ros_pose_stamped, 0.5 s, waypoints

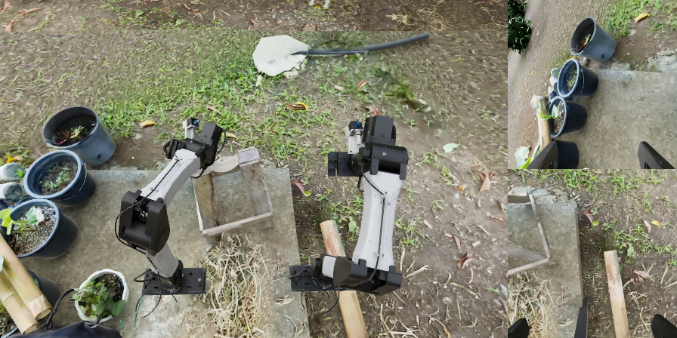R 272 -300 808, 44 -2 -90, -3 -100 0, 95. L 403 247 713, 48 72 -50, 23 -65 -72, 66. Camera -104 -20 1483, 48 -1 -88, -2 -100 0
right_pose: {position: {x: 0.2724, y: -0.3001, z: 0.8076}, orientation: {x: 0.974, y: -0.017, z: 0.224, w: 0.005}}
right_gripper: {position: 0.0946}
left_pose: {position: {x: 0.4034, y: 0.2473, z: 0.7133}, orientation: {x: -0.866, y: -0.002, z: -0.277, w: 0.416}}
left_gripper: {position: 0.0664}

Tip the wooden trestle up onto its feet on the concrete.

right_pose: {position: {x: 0.2723, y: -0.3001, z: 0.8076}, orientation: {x: 0.974, y: -0.017, z: 0.224, w: 0.005}}
left_pose: {position: {x: 0.3744, y: 0.2583, z: 0.6736}, orientation: {x: -0.873, y: 0.066, z: -0.168, w: 0.454}}
left_gripper: {position: 0.0652}
